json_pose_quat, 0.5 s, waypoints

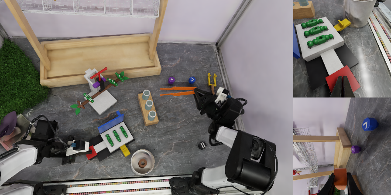R 382 -341 116, 89 39 -25, -19 -18 -97, 19. L 154 129 36, -2 -85 -52, -100 2 0, 0. Camera 5 -6 865, 42 -13 -90, -6 -99 11
{"right": {"position": [0.382, -0.341, 0.116], "rotation": [0.499, -0.680, 0.402, -0.356], "gripper": 0.019}, "left": {"position": [0.154, 0.129, 0.036], "rotation": [0.348, 0.610, -0.624, 0.344], "gripper": 0.000}}

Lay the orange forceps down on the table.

{"right": {"position": [0.365, -0.377, 0.096], "rotation": [0.444, -0.638, 0.584, -0.235], "gripper": 0.000}, "left": {"position": [0.154, 0.132, 0.032], "rotation": [0.340, 0.616, -0.625, 0.338]}}
